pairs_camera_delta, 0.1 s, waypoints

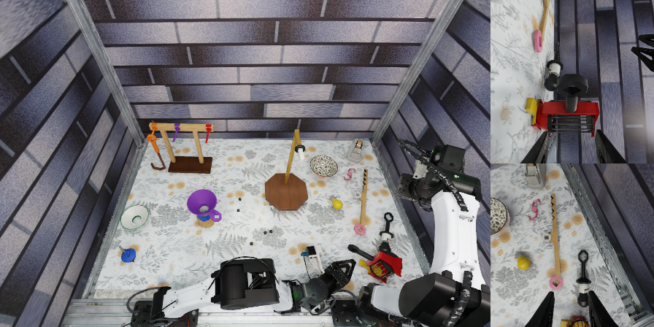R 495 83 758, 22 15 96, 91 31 -26, 35. L 331 325 789, 84 -41 35, 4 -61 -79, 45. Camera 893, 0 -63 -78

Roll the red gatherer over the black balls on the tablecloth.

R: position x=+0 y=+0 z=-1 rotation rx=+0.3 ry=-0.4 rz=-0.2 grip=+1 | L: position x=+6 y=-2 z=-2 rotation rx=+0.2 ry=+0.3 rz=+1.0 grip=+1
